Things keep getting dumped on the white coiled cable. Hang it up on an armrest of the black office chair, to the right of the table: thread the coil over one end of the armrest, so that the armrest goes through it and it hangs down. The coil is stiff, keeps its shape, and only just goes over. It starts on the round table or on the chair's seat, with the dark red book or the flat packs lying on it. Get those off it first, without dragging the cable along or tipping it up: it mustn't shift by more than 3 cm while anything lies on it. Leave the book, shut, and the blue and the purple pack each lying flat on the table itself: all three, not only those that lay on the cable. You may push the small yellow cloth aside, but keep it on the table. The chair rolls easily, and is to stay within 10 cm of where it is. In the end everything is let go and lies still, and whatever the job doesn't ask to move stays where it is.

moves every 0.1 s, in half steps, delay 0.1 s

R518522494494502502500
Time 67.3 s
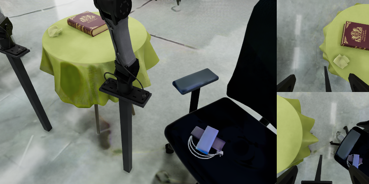C544 R529578462519589541590502456092 L355574550524586544588500453092

R537544490485504503500
R554564482479506505500
R560572481476504508500
R559572476478502507500
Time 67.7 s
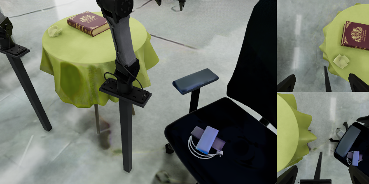C544 R535587460516593533588502452092 L355574550524586544588500453092

R545552480484500502500
R542552476484498502500
R544554472482498503500
R551566465479500505500
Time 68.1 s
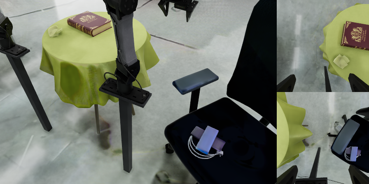C544 R542595457513596525587501450092 L355574550524586544588500453092

R540558470482500506500
R536558468482498506500
R538558464483498507500
R544568455480500510500
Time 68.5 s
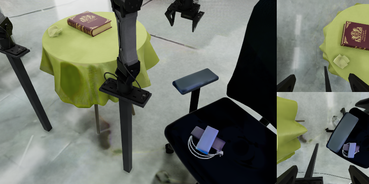C544 R549604452510598517586500448092 L355574550524586544588500453092

R534558462482498509500
R530558460483498507500
R530558456484496509500
R535568447483498510500
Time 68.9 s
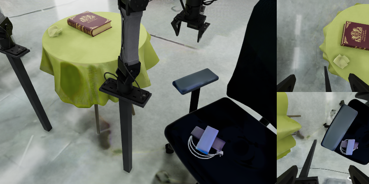C544 R555613447506599510585500447092 L355574550524586544588500453092

R527558455484498509500
R525560457484496509500
R526558454486496508500
R531568445486498511500
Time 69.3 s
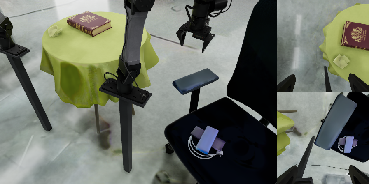C544 R560622441503600504584500446092 L355574550524586544588500453092

R523560451486498511500
R522558452487496509500
R520560450487496509500
R523568441487496512500
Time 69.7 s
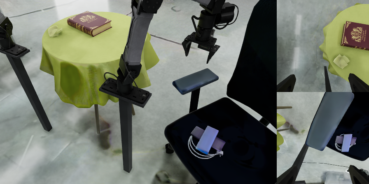C544 R566630434501600500583500445092 L355574550524586544588500453092

R516558448488496511500
R515560449488496511494
R514560448490494510494
R518570440488496511500
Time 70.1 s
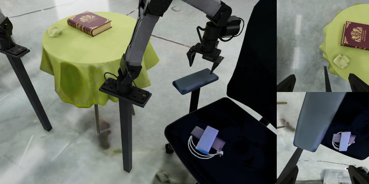C544 R571639427498600496583500444087 L355574550524586544588500453092

R511560447490496510500
R511558447490496510500
R512558446492494509500
R515568437490496510500
